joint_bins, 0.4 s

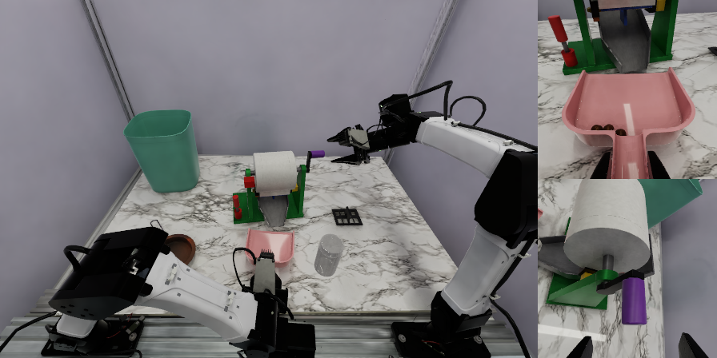R joints 11 102 93 -41 -51 -87, 412 -192 261, 27 83 -48, 78 10 62, 60. L joints -95 124 79 -44 -71 -90, 130 4 73, 95 -8 -30, -8 -100 0, 24. Camera -176 7 636, 77 -1 -64, 0 -100 1

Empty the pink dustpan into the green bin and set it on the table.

128 128 128 128 128 128 162 126 55 54 231 131 232 0
